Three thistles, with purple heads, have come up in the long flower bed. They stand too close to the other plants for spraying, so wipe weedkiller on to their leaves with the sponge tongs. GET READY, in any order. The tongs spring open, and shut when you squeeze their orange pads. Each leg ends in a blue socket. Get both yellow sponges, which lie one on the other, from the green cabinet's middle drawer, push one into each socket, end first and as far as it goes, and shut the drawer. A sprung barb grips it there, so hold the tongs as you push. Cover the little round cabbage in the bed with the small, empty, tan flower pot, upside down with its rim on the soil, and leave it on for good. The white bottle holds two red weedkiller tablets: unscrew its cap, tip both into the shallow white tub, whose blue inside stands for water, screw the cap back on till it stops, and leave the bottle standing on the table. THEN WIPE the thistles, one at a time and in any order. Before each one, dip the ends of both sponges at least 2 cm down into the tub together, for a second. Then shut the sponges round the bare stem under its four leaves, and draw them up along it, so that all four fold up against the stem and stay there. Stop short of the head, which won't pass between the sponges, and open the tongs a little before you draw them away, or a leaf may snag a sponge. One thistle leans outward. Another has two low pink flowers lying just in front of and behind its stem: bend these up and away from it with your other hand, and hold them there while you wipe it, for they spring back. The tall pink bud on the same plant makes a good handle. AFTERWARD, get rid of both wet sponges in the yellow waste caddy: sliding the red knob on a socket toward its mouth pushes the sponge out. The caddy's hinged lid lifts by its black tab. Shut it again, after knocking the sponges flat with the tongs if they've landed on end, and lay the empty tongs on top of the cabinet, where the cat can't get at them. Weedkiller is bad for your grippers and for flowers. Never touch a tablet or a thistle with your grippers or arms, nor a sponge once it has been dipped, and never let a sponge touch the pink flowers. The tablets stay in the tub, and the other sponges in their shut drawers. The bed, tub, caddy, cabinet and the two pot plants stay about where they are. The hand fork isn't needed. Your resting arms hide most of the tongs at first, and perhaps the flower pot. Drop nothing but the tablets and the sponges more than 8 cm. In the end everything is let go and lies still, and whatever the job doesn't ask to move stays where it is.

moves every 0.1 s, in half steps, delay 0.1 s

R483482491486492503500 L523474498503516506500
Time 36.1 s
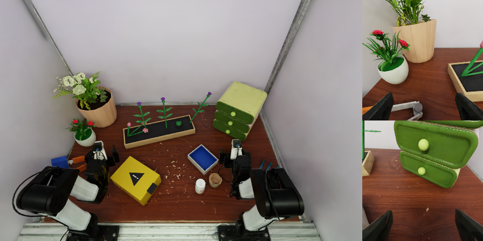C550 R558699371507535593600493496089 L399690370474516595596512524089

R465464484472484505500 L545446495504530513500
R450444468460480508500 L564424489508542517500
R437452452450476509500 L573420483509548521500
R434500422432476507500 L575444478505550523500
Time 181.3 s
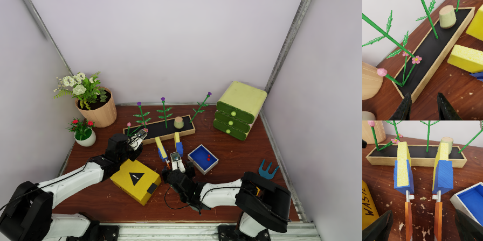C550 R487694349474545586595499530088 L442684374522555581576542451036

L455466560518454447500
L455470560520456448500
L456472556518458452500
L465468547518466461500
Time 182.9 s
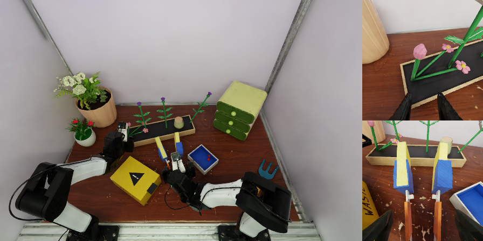C550 R487694349474545586596499529088 L427692387505551586600503492036

L494450525520492492500
L494452525520494492500
L494452525520494492500
L497456523517494495500
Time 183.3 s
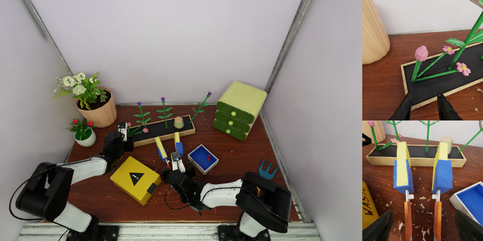C550 R487694349474545586596499529088 L426690388505548588600502493036

L498462518514496495500
L501472513510498496500
L501486504
L500496500
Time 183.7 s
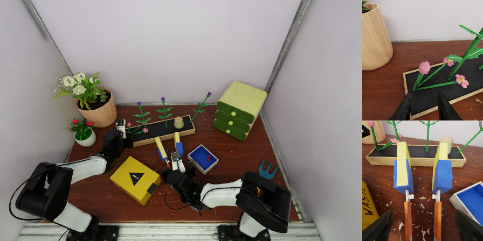C550 R487694349474545586596499529088 L426686390504543590600500495036

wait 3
R496514510
R493526518
R492536524
R491534520
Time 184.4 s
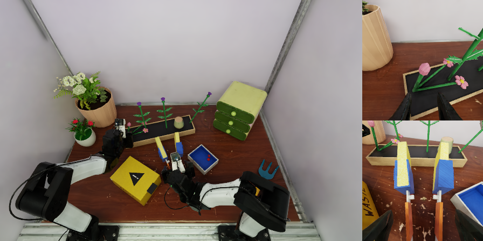C550 R486696350474545585596499530088 L426686390504542591600500495036

R492526521500498503500
R491518520
R491520520
R493522518
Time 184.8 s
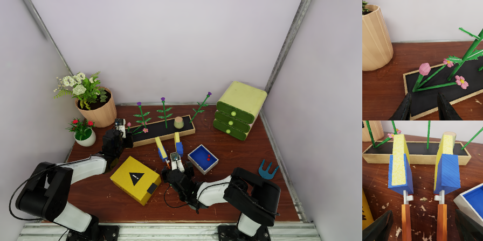C550 R486699352474545585596500529088 L426686390504542591600500495036

R493520515
R493520515
R493520515
R494518514
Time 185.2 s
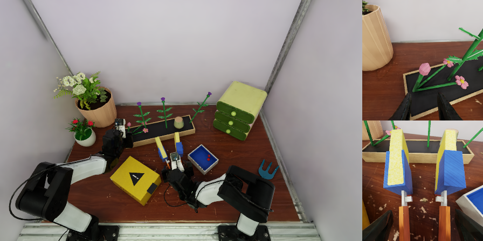C550 R485702353474545585595500530088 L426686390504542591600500495036

R495512513
R494506511
R496506510
R497508508
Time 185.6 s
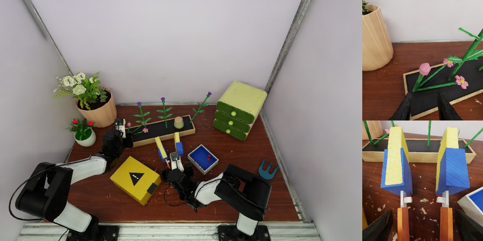C550 R485702354473545585595500530088 L426686390504542590600500495036

R497508508501500501460
R497506508501500501460
R496502504501500501460
R497502503500500500460
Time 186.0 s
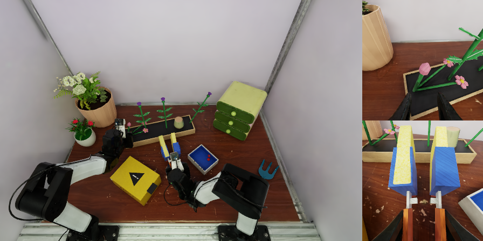C550 R485703355473544586595500530042 L426686390504542590600500495036

R499502501500500500460
R499500501500500500469
R500500500500500500469
R500500500500500500469
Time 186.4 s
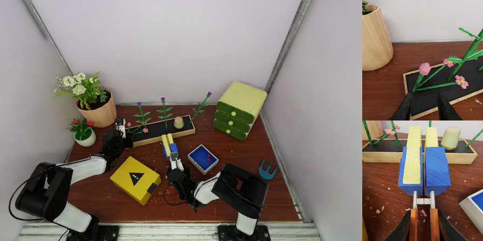C550 R485703355473544586595500530033 L426686390504542590600500495036

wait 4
R500464500
R500428500
R504402502500500494490
R504380504502498493490
R514394509503496477490
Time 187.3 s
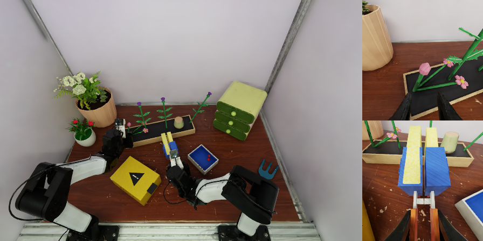C550 R485696355473546585595499531033 L426686390504542590600500495036

R528420506502492462490
R540444504500488448490
R545448501498486443490
R544440502500484445490
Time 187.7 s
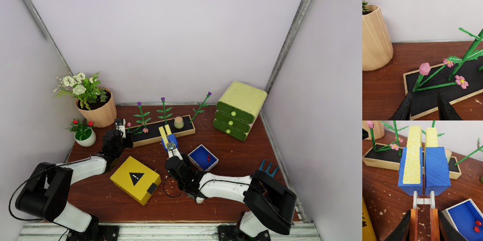C550 R487686356478550584592483535033 L426686390504542590600500495036

R542430504501484446490
R544430502500482448490
R545434501500482448490
R548436498500480448490
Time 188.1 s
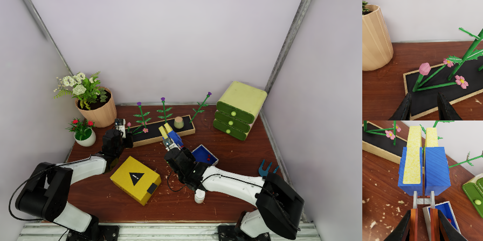C550 R493678358486558581579458544033 L426686390504542590600500495036

R548438498497478448490
R548438498496478449490
R548436498496478449490
R548440495494476450490
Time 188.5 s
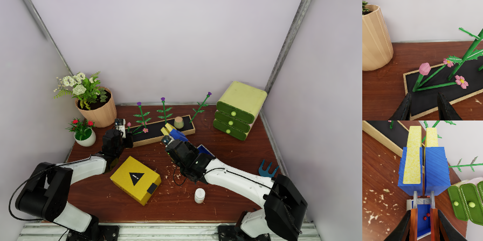C550 R498673359494564577561441553033 L426686390504542590600500495036

R550442494493476449490
R551446496491474450490
R550448497490474452490
R548456495487474452490
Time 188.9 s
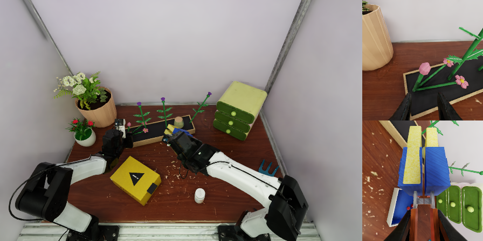C550 R505667360501568573539432563033 L426686390504543590600500495036

R545462495486472450490
R544470497483472450490
R544476497481470449490
R547478497480470450490
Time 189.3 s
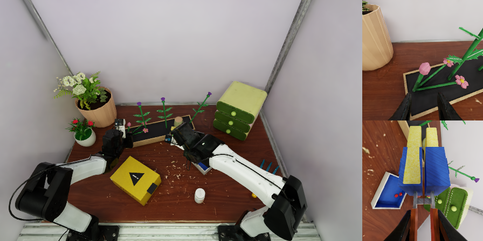C550 R510663361508573568515432571033 L426686390504543590600500495036

R545478495478468451490
R545478495477468453490
R544482497477468453490
R545486495476466454490
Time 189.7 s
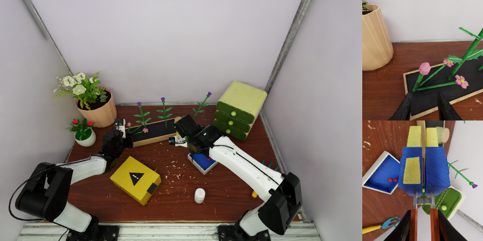C550 R516661363515577562490439579033 L426686390504543590600500495036

R547488494473466454490
R545488493471466455490
R545488493470466457490
R547492491468464458490
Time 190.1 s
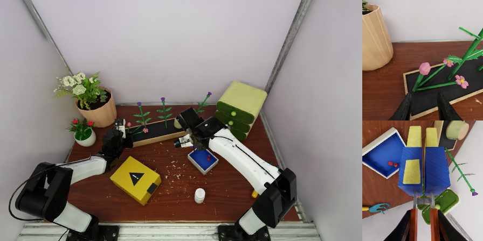C550 R521661364521581555470452582033 L426686390504543590600500495036

R550494488468464458490
R547496486468464461490
R543496484470466465490
R534494484474470473490
